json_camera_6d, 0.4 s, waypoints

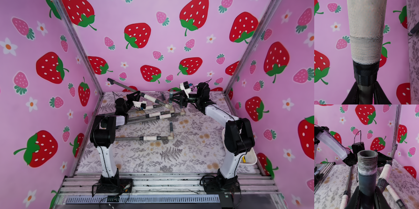R 92 -41 814, -100 -4 7, 8 -71 70, 21. L -133 -80 970, 53 -69 49, 6 61 79, 22. Camera 894, -2 -64 -77
{"right": {"position": [0.092, -0.041, 0.814], "rotation": [-0.027, -0.707, -0.707, 0.079, -0.706, 0.704], "gripper": 0.021}, "left": {"position": [-0.133, -0.080, 0.970], "rotation": [0.843, 0.394, -0.365, 0.057, 0.610, 0.790], "gripper": 0.022}}

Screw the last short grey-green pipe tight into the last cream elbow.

{"right": {"position": [0.090, -0.046, 0.817], "rotation": [-0.015, -0.716, -0.698, 0.463, -0.623, 0.630], "gripper": 0.000}, "left": {"position": [-0.134, -0.083, 0.968], "rotation": [0.847, 0.374, -0.377, 0.083, 0.608, 0.790], "gripper": 0.000}}
